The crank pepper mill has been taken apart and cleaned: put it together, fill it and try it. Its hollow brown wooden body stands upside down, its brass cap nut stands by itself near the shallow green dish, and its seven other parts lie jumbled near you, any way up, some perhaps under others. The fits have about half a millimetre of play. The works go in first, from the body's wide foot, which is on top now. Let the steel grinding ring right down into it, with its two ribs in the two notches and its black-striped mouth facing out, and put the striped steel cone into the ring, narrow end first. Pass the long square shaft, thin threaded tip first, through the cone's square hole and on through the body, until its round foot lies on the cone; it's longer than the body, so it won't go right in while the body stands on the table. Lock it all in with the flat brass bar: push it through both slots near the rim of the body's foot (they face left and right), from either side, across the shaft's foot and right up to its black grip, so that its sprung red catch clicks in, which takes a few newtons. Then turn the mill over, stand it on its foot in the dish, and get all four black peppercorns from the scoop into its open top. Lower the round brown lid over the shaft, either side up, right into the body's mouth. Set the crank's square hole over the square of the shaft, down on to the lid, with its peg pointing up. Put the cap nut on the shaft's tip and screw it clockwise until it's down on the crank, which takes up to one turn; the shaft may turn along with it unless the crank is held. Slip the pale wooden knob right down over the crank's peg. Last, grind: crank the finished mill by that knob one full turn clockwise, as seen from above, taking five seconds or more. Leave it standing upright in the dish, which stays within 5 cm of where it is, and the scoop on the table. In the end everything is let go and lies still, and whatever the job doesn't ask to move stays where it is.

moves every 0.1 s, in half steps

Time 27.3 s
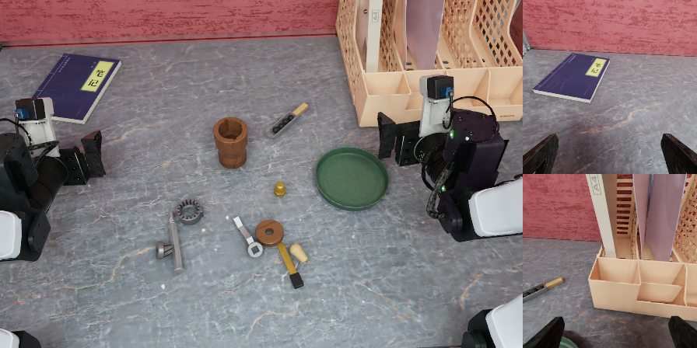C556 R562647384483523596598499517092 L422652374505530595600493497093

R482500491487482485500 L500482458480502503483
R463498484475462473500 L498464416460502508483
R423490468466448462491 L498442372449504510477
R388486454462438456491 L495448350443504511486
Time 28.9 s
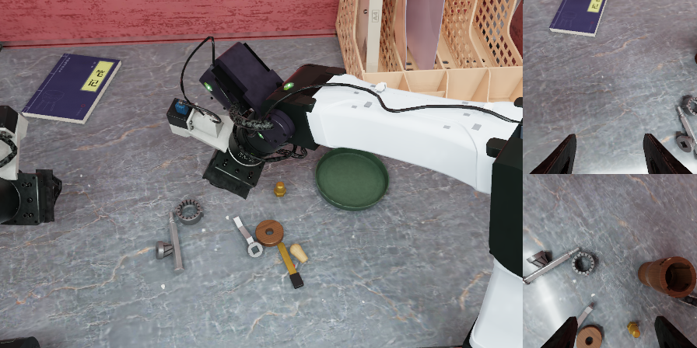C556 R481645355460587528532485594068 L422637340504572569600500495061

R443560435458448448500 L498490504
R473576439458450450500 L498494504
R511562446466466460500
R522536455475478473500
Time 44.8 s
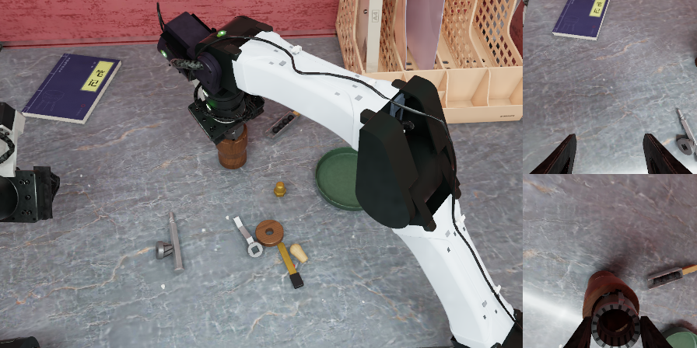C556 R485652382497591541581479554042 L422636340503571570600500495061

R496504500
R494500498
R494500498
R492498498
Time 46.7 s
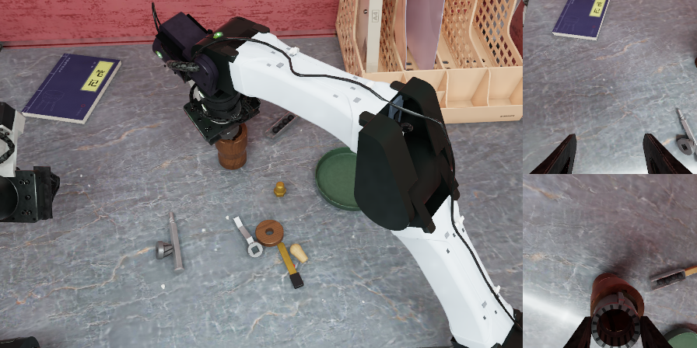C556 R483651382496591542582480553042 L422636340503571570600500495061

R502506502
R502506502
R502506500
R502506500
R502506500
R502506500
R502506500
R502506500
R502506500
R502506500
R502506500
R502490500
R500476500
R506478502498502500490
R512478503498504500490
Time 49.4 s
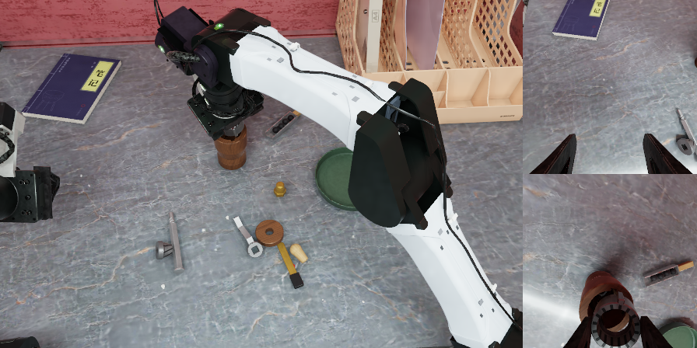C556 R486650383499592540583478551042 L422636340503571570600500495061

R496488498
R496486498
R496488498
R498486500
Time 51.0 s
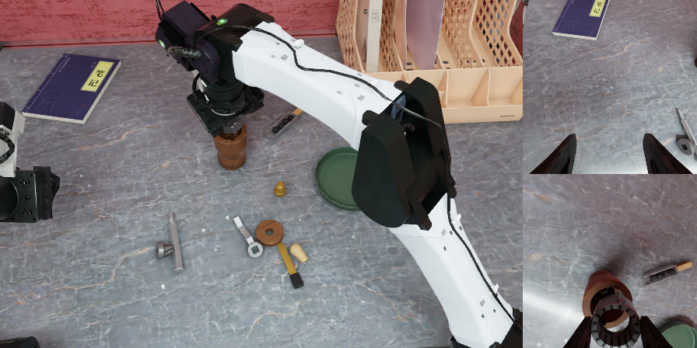C556 R485648382497592540584480551042 L422636340503571570600500495061

R498520496498512496490
R496520496498514496490
R500526498498510494490
R502538498496506492490
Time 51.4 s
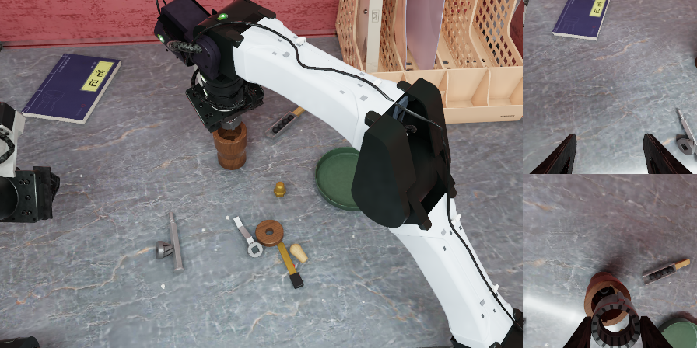C556 R485645383497591541587482546042 L422636340503571570600500495061

R502548496494504490490
R502550496495502488490
R502550496495502488490
R502550496495500488490
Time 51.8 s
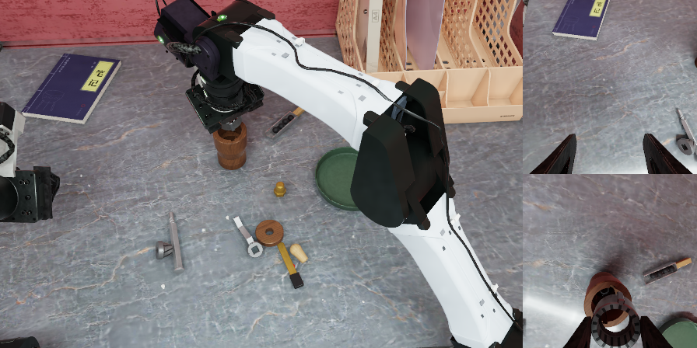C556 R485646383497591541587482545042 L422636340503571570600500495061

R500546496497500488490
R498542496496500490490
R494542494496500490490
R492540494496500490490
R492540494496500490490
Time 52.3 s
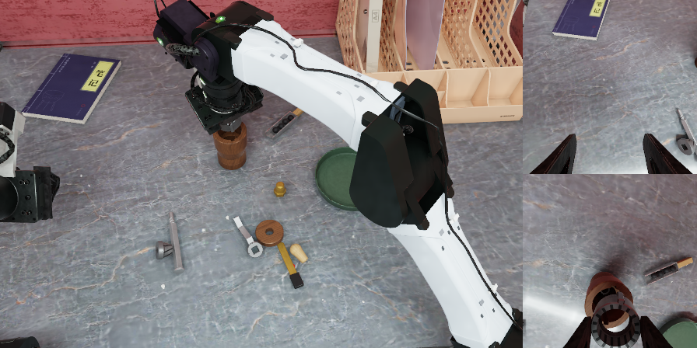C556 R485647383497591541587482545042 L422636340503571570600500495061

R494538496496500490490
R496536496496500490490
R498534498496500490490
R500530496496500490490
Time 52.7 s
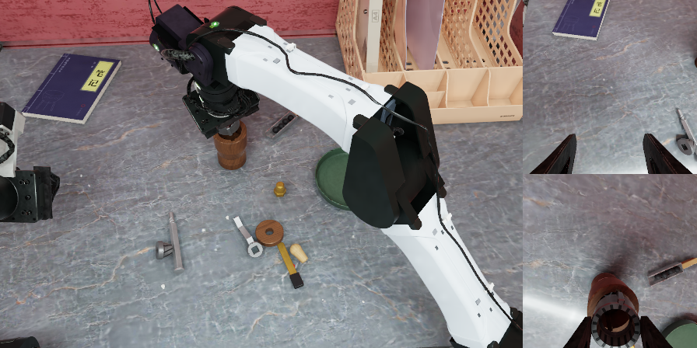C556 R484650383499592540587481546042 L422636340503571570600500495061

R502520496498500492490
R502506498
R504506498
R504506498
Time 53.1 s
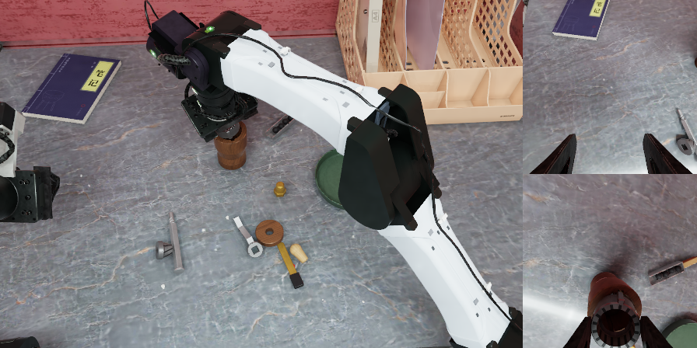C556 R484651382501592540587479546042 L422636340503571570600500495061

R502506498
R502506498
R502506498
R502506500
R502506500
R502506500
R502506500
R502506500
R502506500
R502506498
R502506498
R502506498
R502506498
R502506498
R502504498
R502504498
R500490500
R500476500
R504476502
R512478503
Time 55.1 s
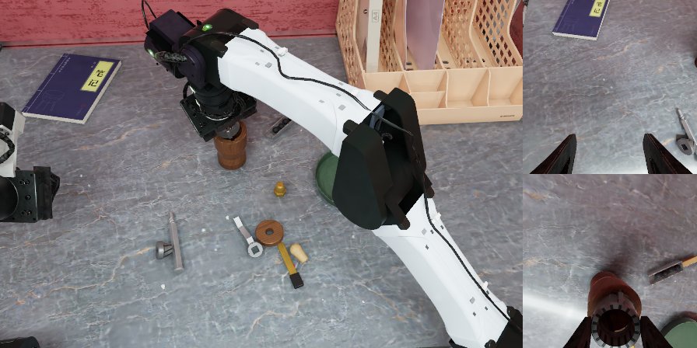C556 R484651382503592539586478546042 L422636340503571570600500495061

R516480505
R512480503
R512480503
R510480500
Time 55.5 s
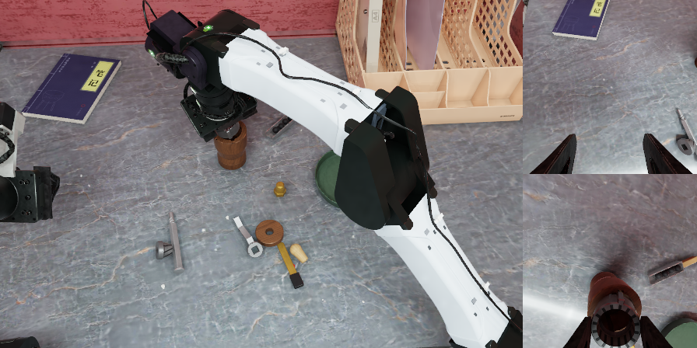C556 R484651382502592539586479546042 L422636340503571570600500495061

R510480500
R510480500
R510480500
R512480503
R512480503
R512488503504498504490
R512494503506498506490
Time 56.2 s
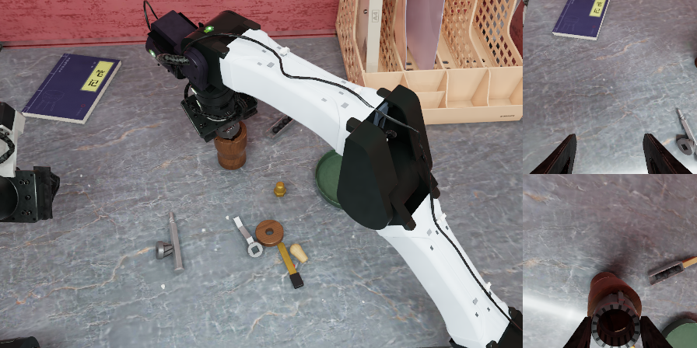C556 R484651382501591541587479546042 L422636340503571570600500495061

R512496503506498504490
R512494503
R512494503
R512498503
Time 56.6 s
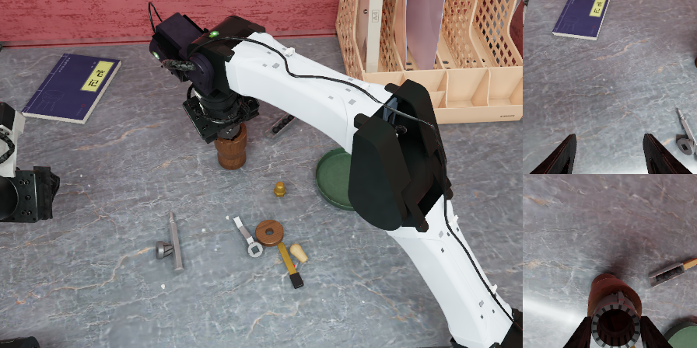C556 R484651382499591542587480545042 L422636340503571570600500495061

R512502503
R512504503
R512506503
R512506503
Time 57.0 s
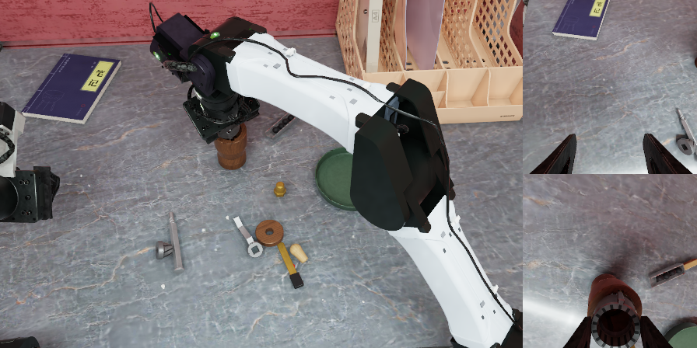C556 R484651382498590543587480545042 L422636340503571570600500495061

R512506503
R510506502
R508506500
R504506500
R502504500
hold
R502504500
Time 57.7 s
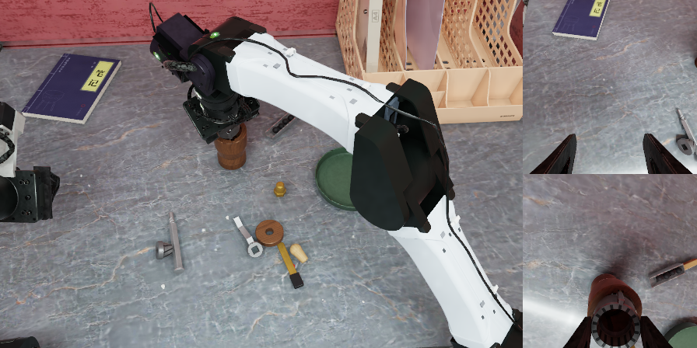C556 R484651382498590543587480545042 L422636340503571570600500495061

R502504502
R502504502
R502504502
R502504500
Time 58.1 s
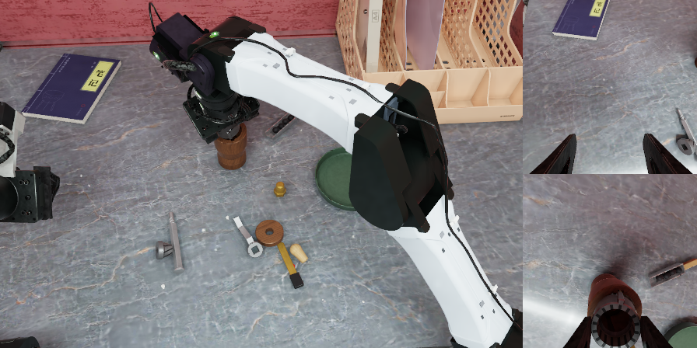C556 R484651382499591542587480546042 L422636340503571570600500495061

R502504500
R502504500
R500490500
R500478500500500500490
R506478502
R512480505
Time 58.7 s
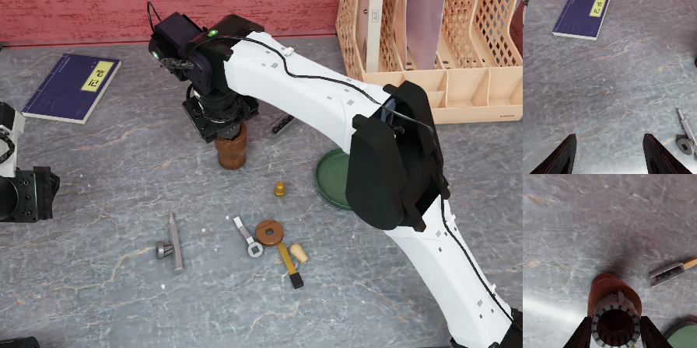C556 R484651382500591542587480546042 L422636340503571570600500495061

R516480505
R516480505
R514482505
R514482505
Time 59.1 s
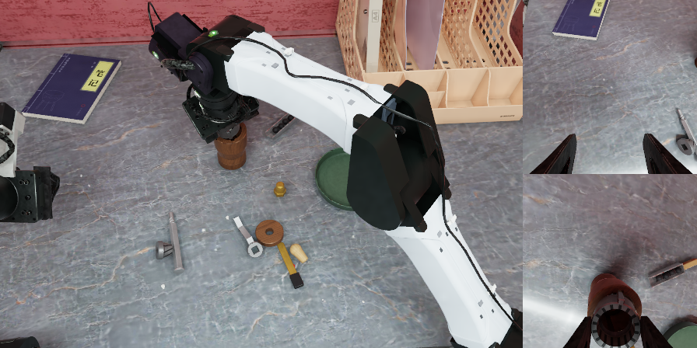C556 R484651382499591542586480546042 L422636340503571570600500495061

R514482505
R514480505
R514480505
R514480505
R514482505
R514482505
R502474502
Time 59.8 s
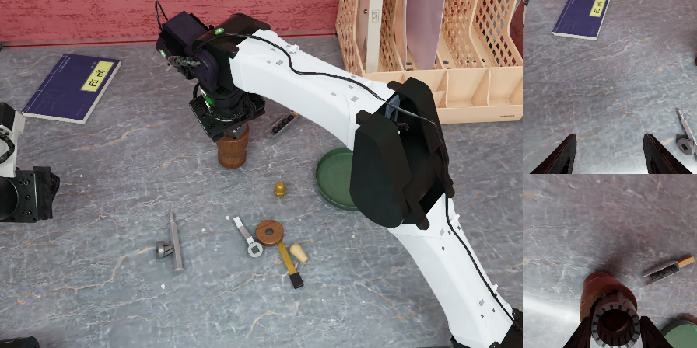C556 R487651383501591541586478545042 L422636340503571570600500495061

R492476498
R488478495
R488478495
R488480497
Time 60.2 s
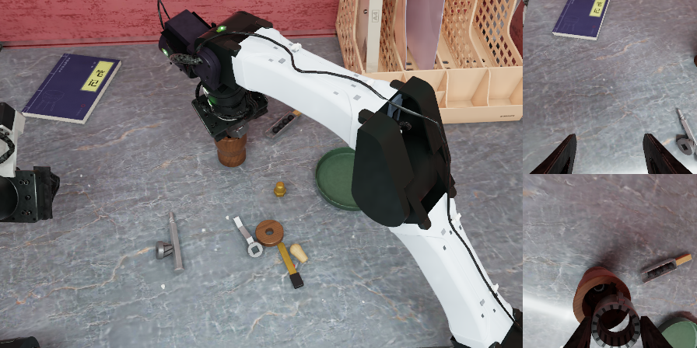C556 R488651383502591540586478545042 L422636340503571570600500495061

R488482501
R490486502
R490490502
R490492502
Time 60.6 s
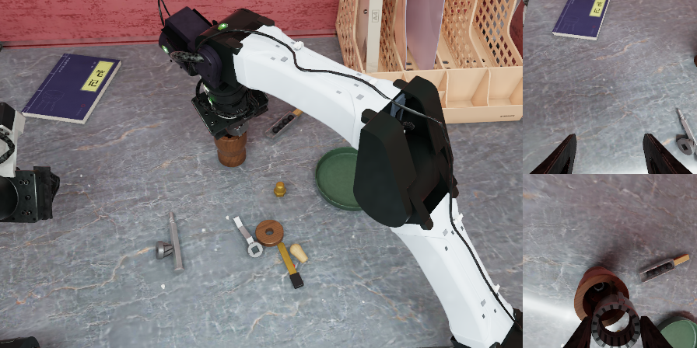C556 R488649383501591541587479545042 L422636340503571570600500495061

R490494502
R490496502
R492498502
R494498502
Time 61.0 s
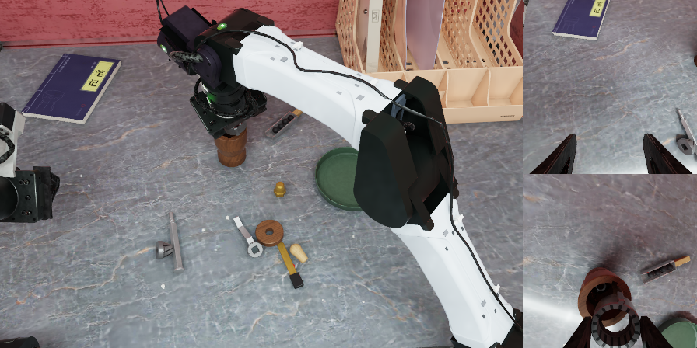C556 R487649383500591541587479546042 L422636340503571570600500495061

R498498502
hold
hold
hold
R498502502498514498490
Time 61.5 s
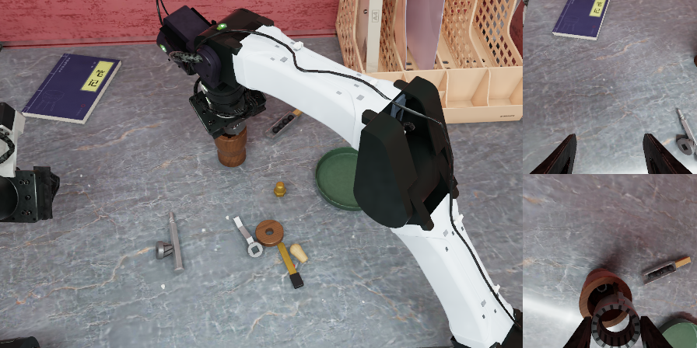C556 R487648383500591542587480545042 L422636340503571570600500495061

R494506502496526496490
R492514502494538494490
R504554494489544487490
R527580483483536479490
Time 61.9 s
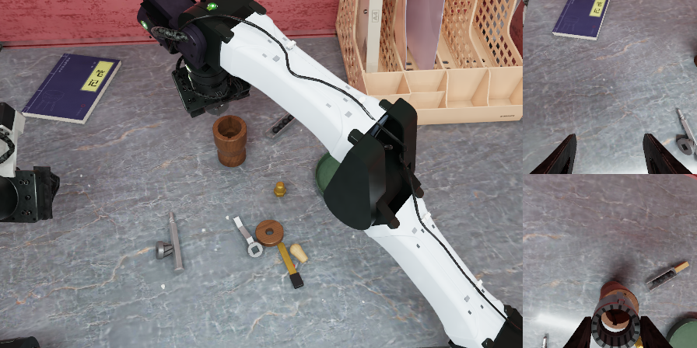C556 R480641386497589546594487532042 L422636340503571570600500495061

R541584476479526475490
R541564482483516477490
R528546493491510482490
R520542499495508486490
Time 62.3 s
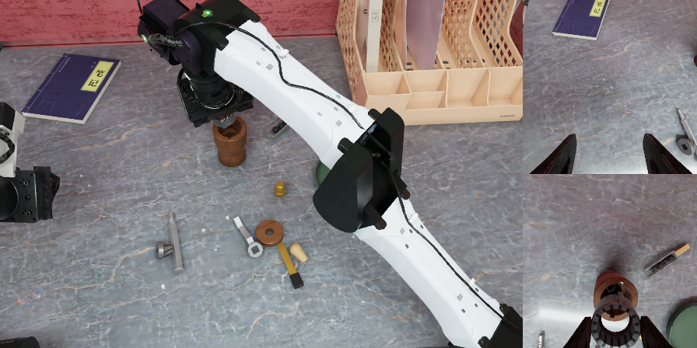C556 R483644383503591541595484527042 L422636340503571570600500495061

R518548501495506484490
R516550501495504486490
R512532501496502490490
R508510502
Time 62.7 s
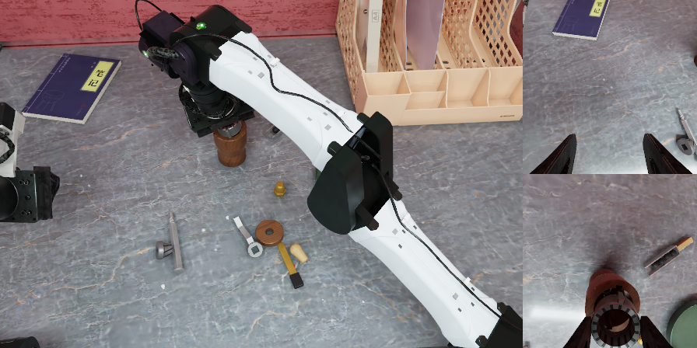C556 R485651383510592539594479525042 L422636340503571570600500495061

R504496502
R502494500
R498490498
R498490496
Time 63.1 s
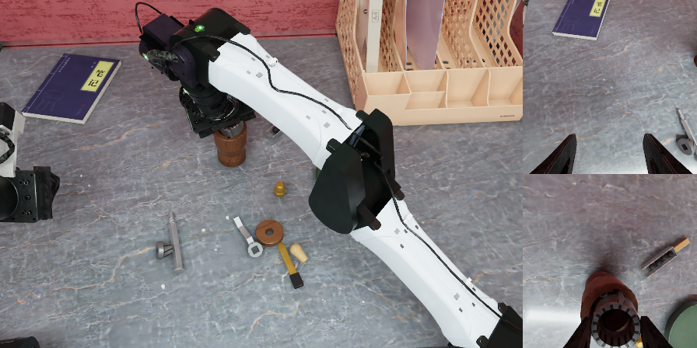C556 R486652384512591540594477525042 L422636340503571570600500495061

R496490496
R496490496
R496490498
R498490498
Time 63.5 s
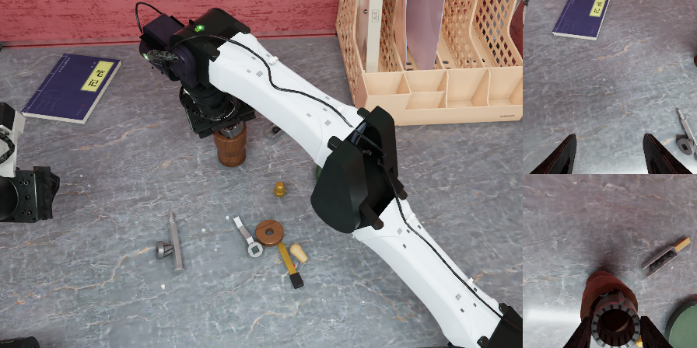C556 R486652383512591539594477525042 L422636340503571570600500495061

R498490498
R498490498
R500490500
R500492500
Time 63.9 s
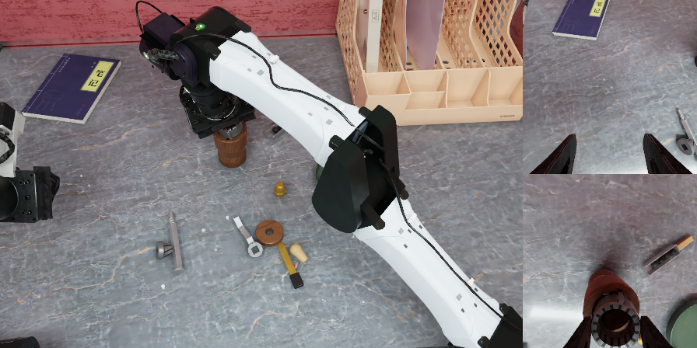C556 R485651383510592538594479525042 L422636340503571570600500495061

R500494502
hold
hold
hold
hold
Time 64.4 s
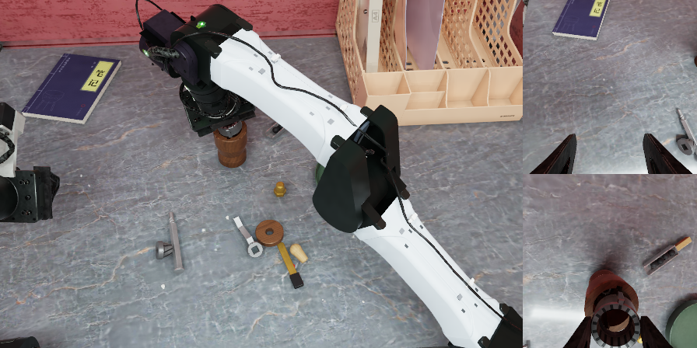C556 R485650383509592539595479525042 L422636340503571570600500495061

R500502504
R502504502
R502508498
R502510498
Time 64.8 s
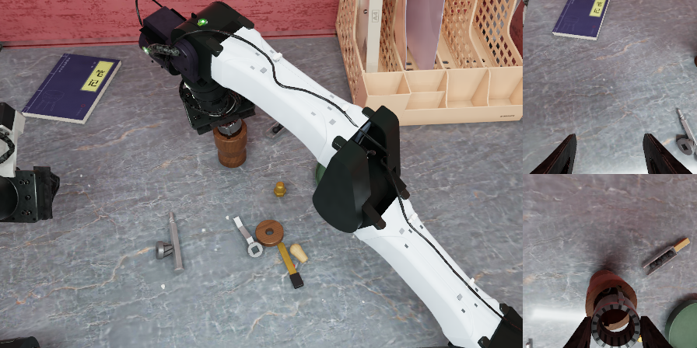C556 R485649383509591539595480525042 L422636340503571570600500495061

R502510498
R502504500
R502504500
R502506500
R502506500
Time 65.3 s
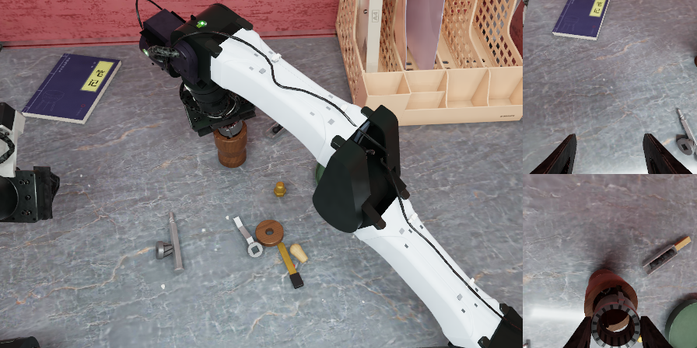C556 R485650383510592538594479525042 L422636340503571570600500495061

hold
R498492502
R498492502
R498492502
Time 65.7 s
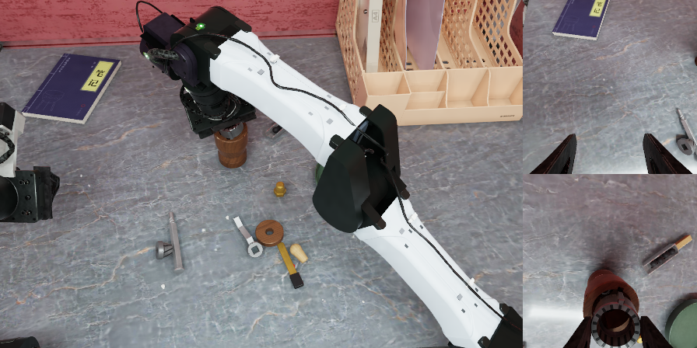C556 R486651383511592538594478525042 L422636340503571570600500495061

R498492502
R500494502
hold
hold
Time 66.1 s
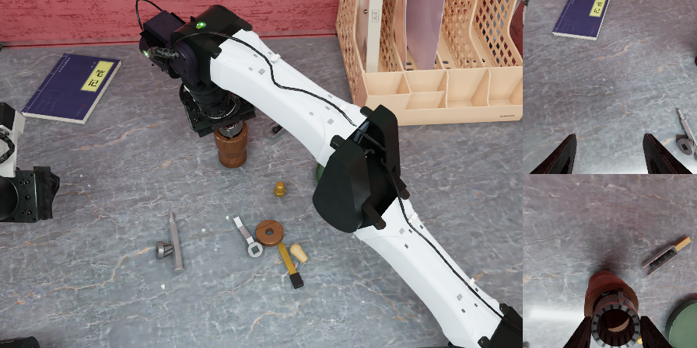C556 R485650383510592539594479525042 L422636340503571570600500495061

hold
hold
hold
R500496500
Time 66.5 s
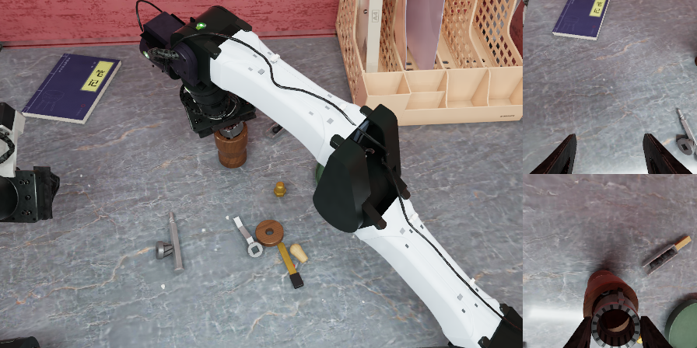C556 R486651383511592539594478525042 L422636340503571570600500495061

hold
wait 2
R500490500500500508490
R502484500501500516490
R502474500505500530490
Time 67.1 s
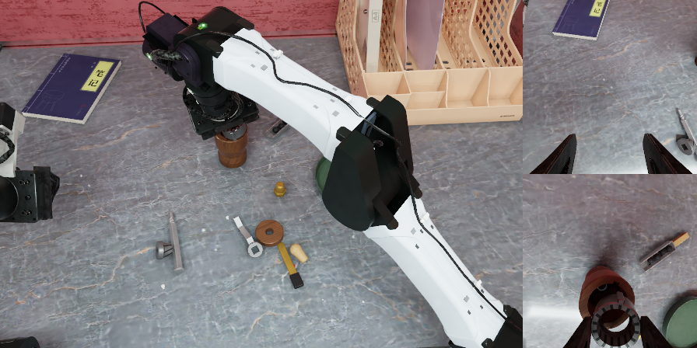C556 R487650381510592538594479525042 L422636340503571570600500495061

R490466506508500544490
R479474519507508552490
R469488528503516552490
R465506526498522550490
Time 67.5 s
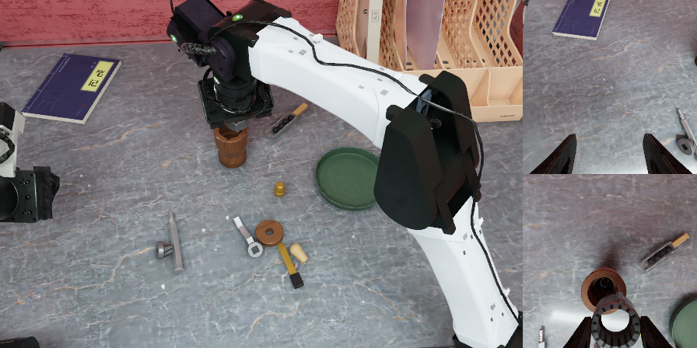C556 R489644381494591542598497521042 L422636340503571570600500495061

R467520518492526546490
R474522509492520542490
R476514509496514538490
R478508509499508530490
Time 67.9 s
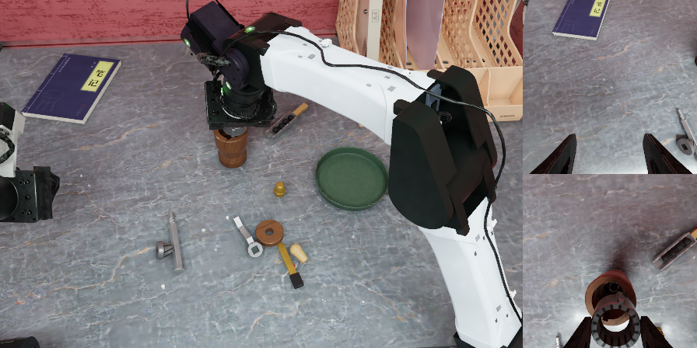C556 R488649382486591540599510511042 L422636340503571570600500495061

R475506511501504524490
R477508511501502518490
R484510507499500514490
R486506507497500512490
